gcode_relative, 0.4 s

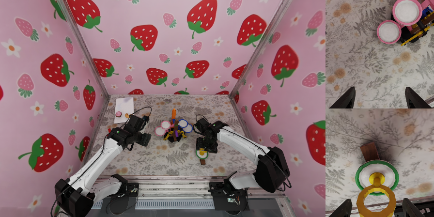R 193 -189 97, -2 0 -100, -22 -97 1, 70. L 242 175 187, 44 -24 -86, -45 -89 2, 71. Camera -118 62 886, 63 0 -78, -1 -100 -1

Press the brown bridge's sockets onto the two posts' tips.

T1 G91 G1 X8.2 Y-6.9 Z17.7 A0.3 B-2.3 C3.8 S70.2
T2 G91 G1 X-12.5 Y-44.0 Z-8.9 A-0.5 B-1.4 C1.3 S71.4
